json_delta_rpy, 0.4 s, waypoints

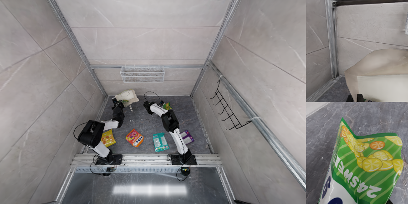R 457 -150 95, 49 -68 -55, -82 -58 -1, 56. L 450 298 243, 89 44 8, 44 -90 2, 3. Camera -118 -56 906, 64 0 -77, 0 -100 0

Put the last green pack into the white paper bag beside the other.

{"right": {"position": {"x": -12.9, "y": -2.5, "z": 8.9}, "rotation": {"roll": -1.5, "pitch": 0.9, "yaw": -0.2}, "grip": 0.55}, "left": {"position": {"x": 0.0, "y": 0.0, "z": -0.2}, "rotation": {"roll": 0.0, "pitch": 0.1, "yaw": 0.0}, "grip": 0.00}}
